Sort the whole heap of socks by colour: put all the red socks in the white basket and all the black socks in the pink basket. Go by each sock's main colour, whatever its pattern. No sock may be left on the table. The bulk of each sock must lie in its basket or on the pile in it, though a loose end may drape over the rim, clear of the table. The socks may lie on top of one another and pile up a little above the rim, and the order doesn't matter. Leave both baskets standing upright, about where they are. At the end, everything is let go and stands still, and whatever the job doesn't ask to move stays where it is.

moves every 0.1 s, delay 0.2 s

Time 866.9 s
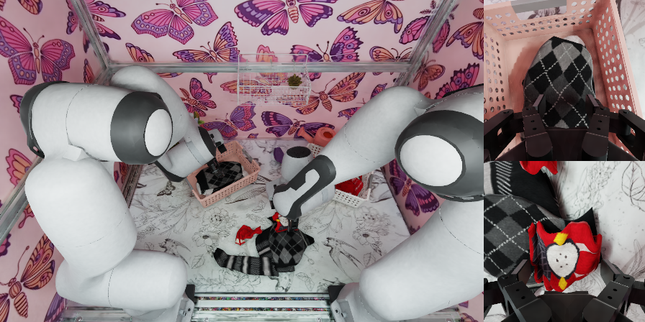C550 R546714355502599484488516598085e581557311 L480700405531594513539500408050e450560320

hold
hold
hold
hold
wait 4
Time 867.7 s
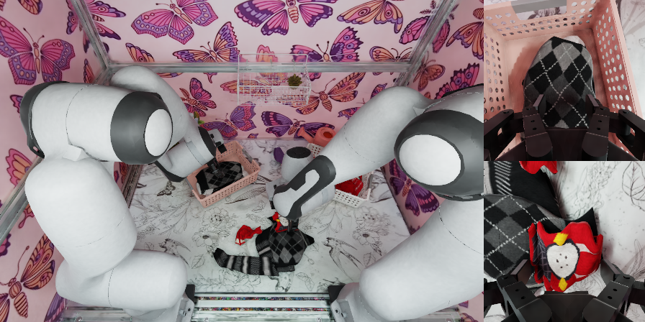C550 R546714355502599484488516598085e581557311 L480700405532594513539500408050e450560320

R501499500500498500500
R502498501500497500500
R506498502500495501500
R508498502500493501500
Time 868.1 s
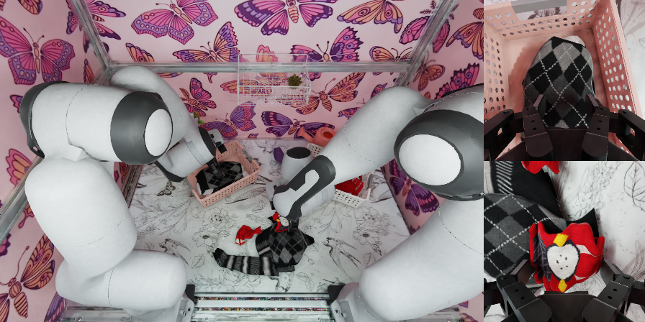C550 R546714354502599484487516598085e581557312 L480700405532594513539500408050e450560320

R507499501500496501500
R501501500
R499502500
R500504500
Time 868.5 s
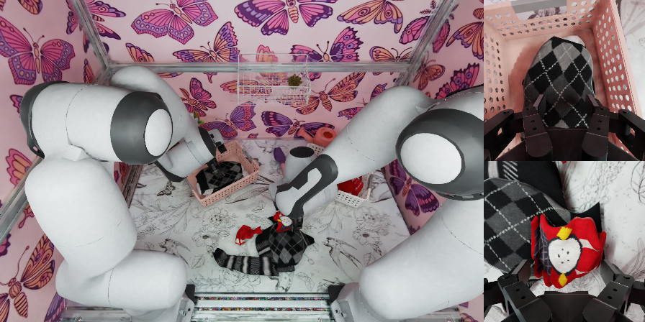C550 R548714355502599484480517597085e582557312 L480700405532594513539500408050e450560320

R500505501
R500504501
R500504501
R500501501
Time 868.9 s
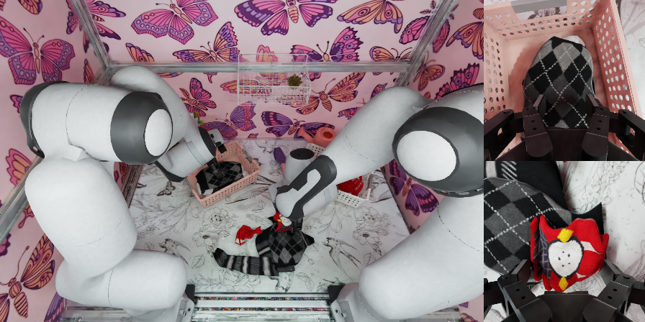C550 R548716354502599483480517597085e581558313 L480700405531594513539500408050e450560320

R500500502
R499499502
R499499502
hold
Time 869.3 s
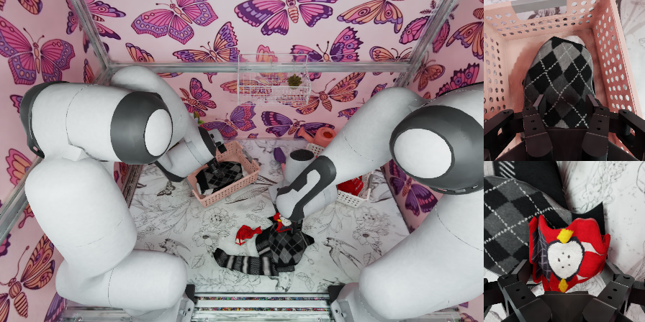C550 R548717354502599483480517597085e581558314 L480700405531594513539500408050e450560320

R500500500
hold
hold
hold
hold
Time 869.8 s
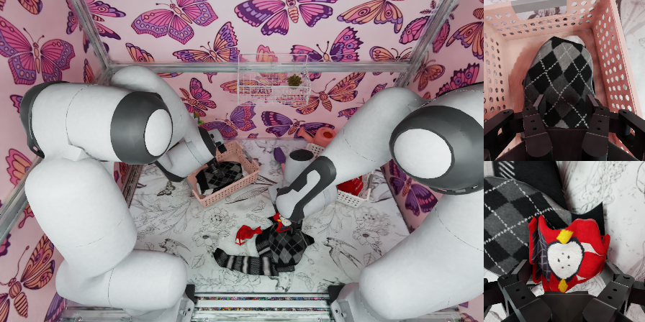C550 R548717354502599484480516597085e581558314 L480700405531594513539500408050e450560320

R500497501500500500460
R500495501500500500460
R500494501500500500460
R500495500499500500460
R500496499499500500460
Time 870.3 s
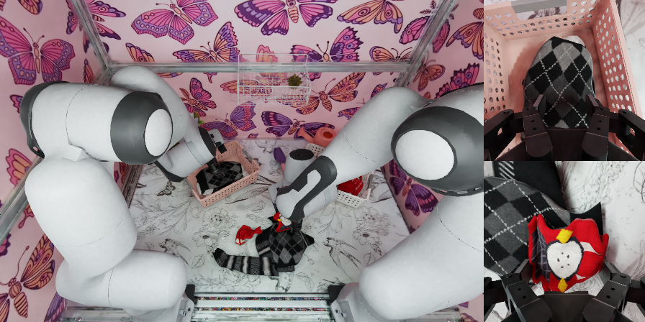C550 R548716355502599484480516597079e581558313 L480700405531594513539500408050e450560320

R499497500500500500460
R499487500
R500478500
R502466500
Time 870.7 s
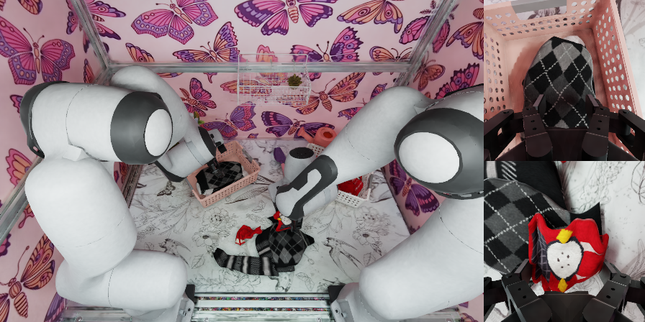C550 R548714355502599484480516597079e582557310 L480700405531594513539500408050e450560320

R502464501501500501490
R502473500
R503470500502500501490 L500486500
R504464502503500501490 L500473500
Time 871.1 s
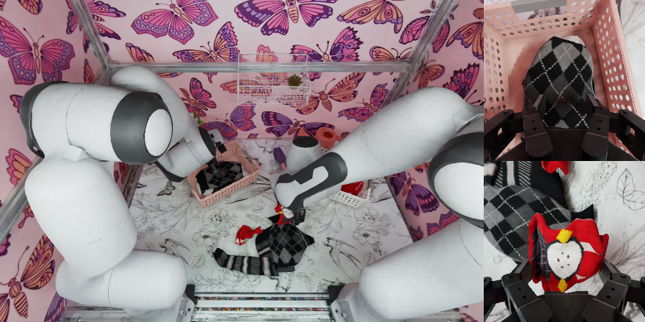C550 R548702356502599486480514597079e585553296 L480700405531594513539500408050e450559319

R506454505504500501490 L499463497497500504500
R507456504503500500490 L497466494495500509500
R507460505502500501490 L497470494494500512500
R507460506502500501490 L497469494495500511500
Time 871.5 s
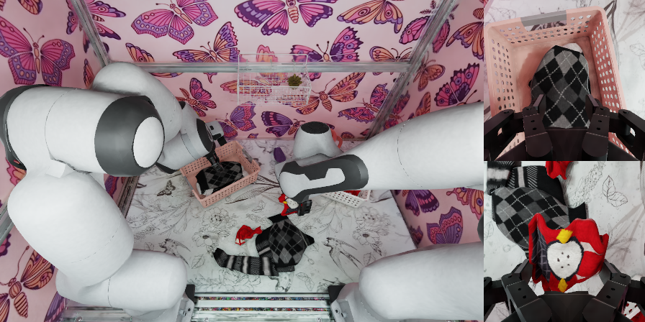C550 R550686358501600491480509598079e589552279 L480689405528595512539500408050e449556311

R508457506503500501490 L495468492495500511500
R508457506504499500490 L494467491494499512500
R509458506503499500490 L494468489494499512500
R509459507503500500490 L494467489494500512500
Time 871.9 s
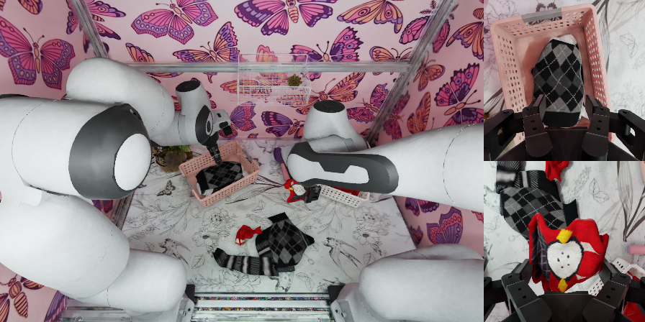C550 R553669361500600496480504598079e594553264 L479676402513599505539500408050e448553301

R505476504 L496481492497500507500
R502494500 L499495498
R500505498 L499505501
L499503501
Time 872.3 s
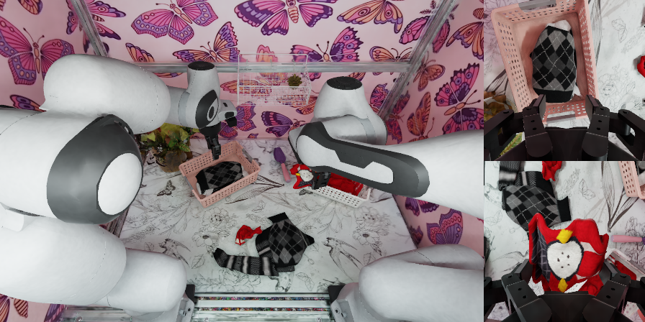C550 R556655363500600500480500598079e596556255 L477665398500600500538500408050e447552294

R499498500 L499499501
hold
hold
hold
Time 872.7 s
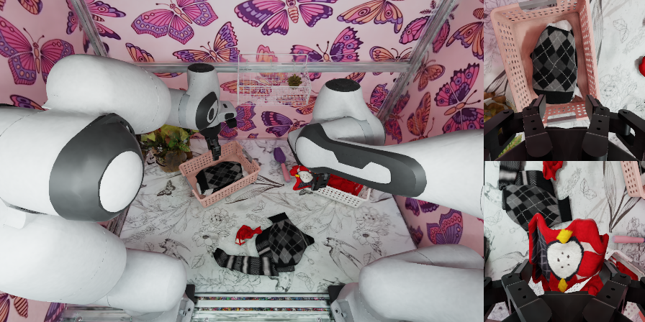C550 R555656363500600500480500598079e596556256 L477666398500600500539500408050e448552295

hold
R510504506500502500490 L509503491498495501480
R520508513500505500490 L519506482497490502480
R526511519500506500490 L527508477497489503484
R524512519500506500490 L525508478497489503493
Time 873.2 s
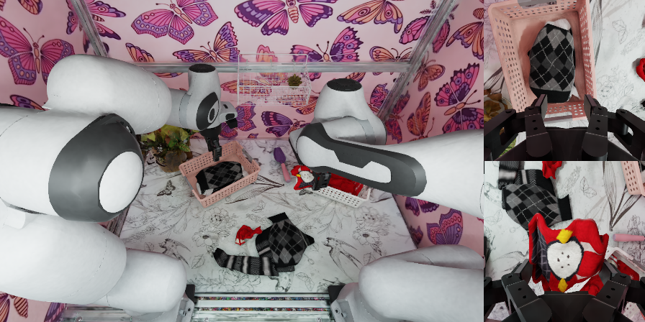C550 R558657364500600500482500598079e595556257 L479667396499600498544498410042e448552295

R523511518500506500490 L521508479497489502500
R525510518500506500490 L522508479497489502500
R525510518500505500490 L524509478497489502500
R524510519500505500490 L525508478496489502500
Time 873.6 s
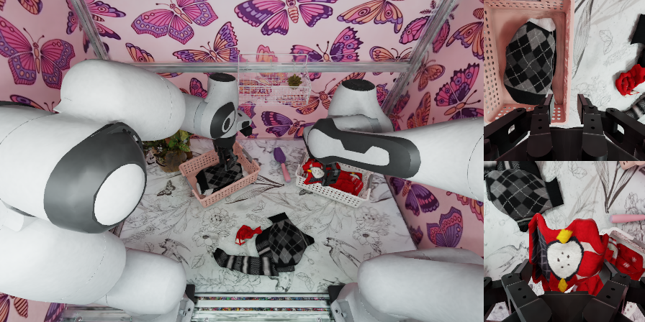C550 R569661371499600500492500600079e593554263 L489671387496600493558496419030e450552294

R524510518500506499490 L524508479496488502500
R524511518500506499490 L524509479497488502500
R524511518500506500490 L525509479497489502500
R524511519500506500490 L525509478497489502500
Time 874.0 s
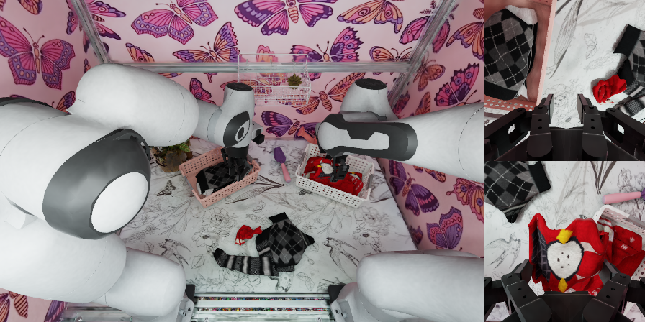C550 R579665378499600500501500600079e593552270 L499674377495599487572494431030e452552294

R525510519500505499490 L524508479496489502500
R525510519500505499490 L525508479496489502500
R524511518500506500490 L525508479496488502500
R525511518500506500490 L525509479497488502500
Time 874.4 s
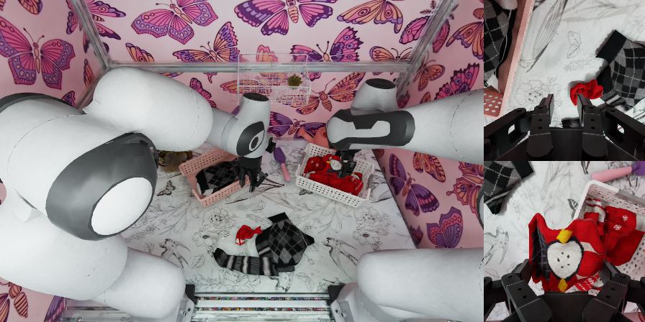C550 R589670385499600499510501600079e593551280 L509677367494598481583494444030e454553296

R525511518500506499490 L524508479497489502500
R525510518500506499490 L525508479497489502500
R525511518500506500490 L526508479496489502500
R524511519500506500490 L525509479496489502500
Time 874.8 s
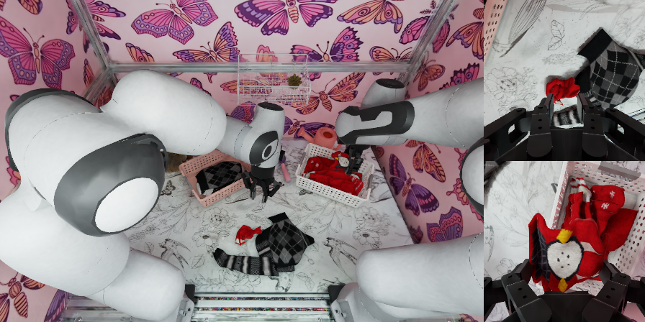C550 R600674391499600500519501598079e594551289 L519681358495597475591495459030e456554298

R524512519500506499490 L525509480497488502500
R524512518500506499490 L525510479497488502500
R523515516500506499490 L525513479497489502500
R522518516500505500490 L524515480496489502500
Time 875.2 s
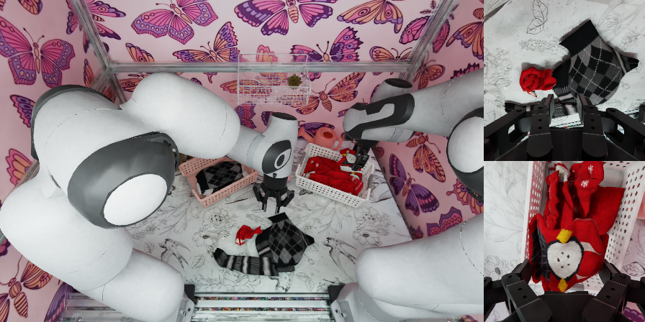C550 R610678398499600500528501596079e597553299 L529684349496595470597497476030e460555302

R518522515500505500490 L522518483497488501500
R516525513500505500490 L521520484497488501500
R509515507 L512512490498494501500
R504515504 L508514494498495501500
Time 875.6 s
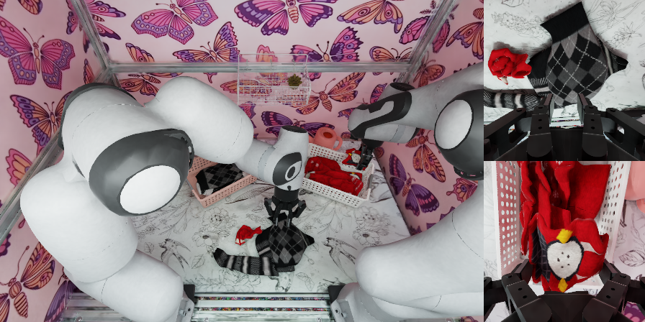C550 R619686404499600500536501593079e600555309 L538691340499593464600499494030e464557307

R502515503 L507515497498493501500
R503521503 L508520494498493501500
R503514503 L506513497499496500500
R501506502 L503507501
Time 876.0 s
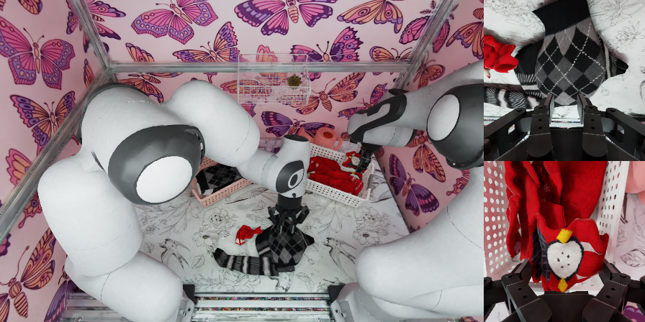C550 R621693405499600499537501593079e601557315 L541697337500592461600501503030e467560312

R500505501 L501507502500499500500
R500509499 L501511500
R500509501 L502511500500499500500
R500507501 L501508501
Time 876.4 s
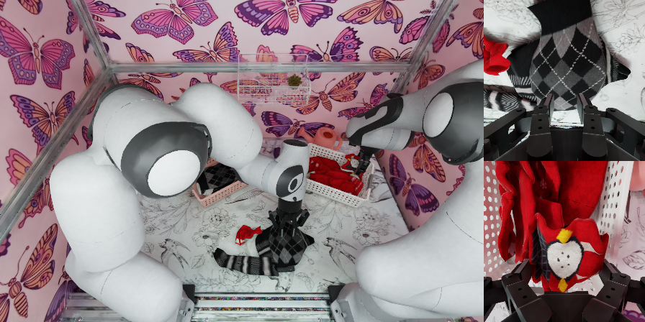C550 R621696406499600499538501593079e602559318 L542701336501592461600501506030e468562315

R500506501 L501507501
R500506501 L501508501500499500500
R500507501 L501508500
R500504501 L501504501
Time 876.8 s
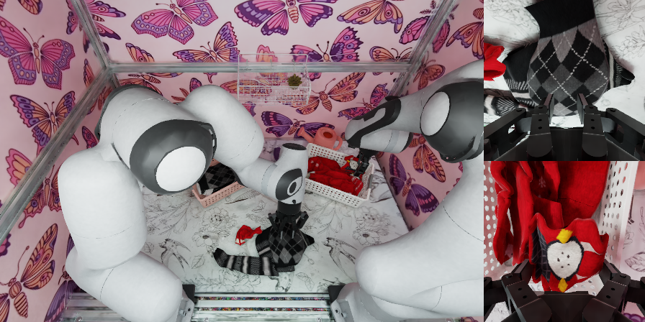C550 R621698406499600499538501593079e602560319 L542705336501592460600502507030e470563317

R500502501
hold
hold
hold
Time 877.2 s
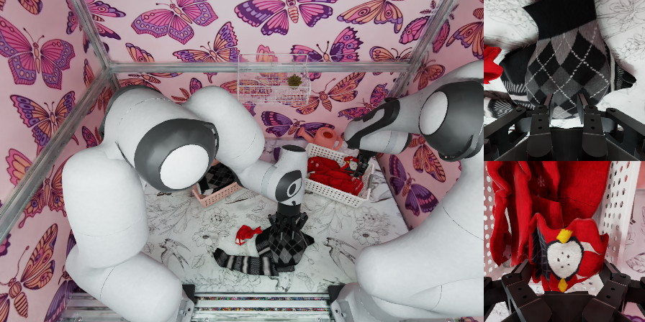C550 R621699406499600500538501593079e602560320 L542706336502592460600502508030e470564318

R500501501500500500514 L501502499
R500500501500500500506 L502503497500499501500
R500500500500500500506 L502505495500499502500
L502505496501500502500
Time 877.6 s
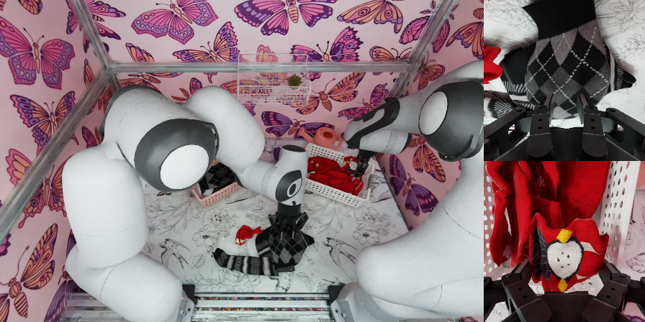C550 R621699406499600500537501593082e602560320 L542706336501592460600502508030e471564318

L502505499
L501505500
L500505501
L500505501
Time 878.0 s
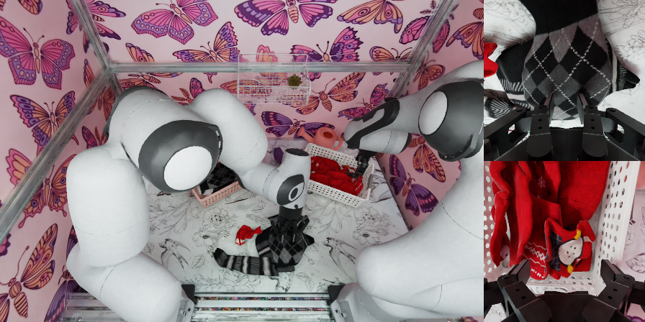C550 R621699406499600500537501593085e602560320 L543708334500592461600504508030e472565319

L501505500
L501505500
L501506500
L501505501
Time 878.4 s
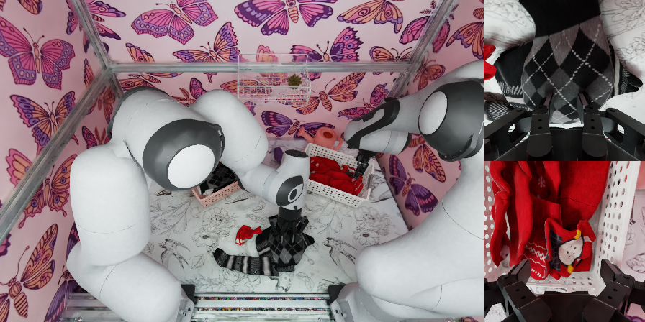C550 R621699406499600500537501593085e602560320 L543710334500592461600504508030e473565320

L501505500
L501505500
L500500500
hold
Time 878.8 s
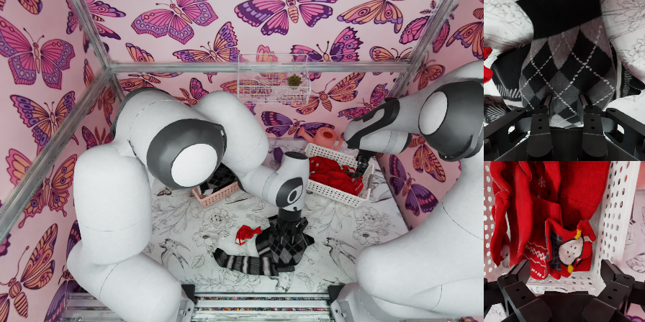C550 R621699406499600500537501593085e602560320 L543711334499592461600504508030e473566321

hold
hold
L500501500500500500470
L500501500500500500470
L501501500500500500473
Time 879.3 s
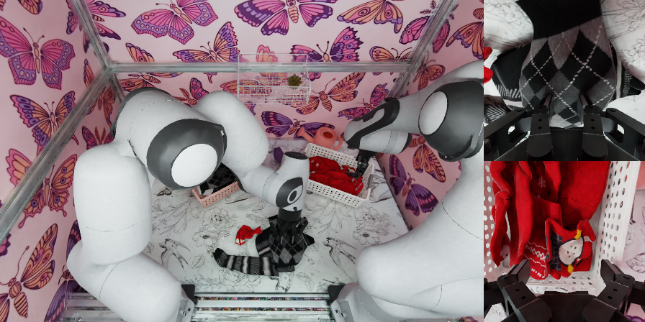C550 R621699406499600500537501593085e602560320 L543711334499592461600504508028e473566321

L501502500500500500482
L502501500500500500492
L501500500
hold
